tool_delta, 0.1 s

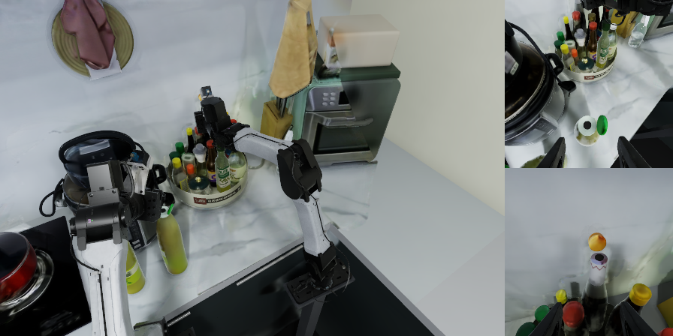R -156 661 982, -32 24 92, 94 -1 33, 53. L -235 600 538, 16 60 79, 98 0 -20, 49. Camera 973, 0 68 73, 100 0 0

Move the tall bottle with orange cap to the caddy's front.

R500506519493500502499 L500500500500500500501
